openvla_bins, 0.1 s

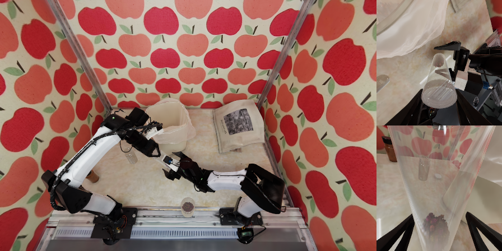R -98 191 815, -72 -22 66, 50 -82 27, 93. L -157 125 720, 44 56 70, 73 23 -64, 55. Camera 877, 1 -64 -77

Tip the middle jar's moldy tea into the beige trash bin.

128 128 128 129 128 128 255 128 128 128 128 127 127 116
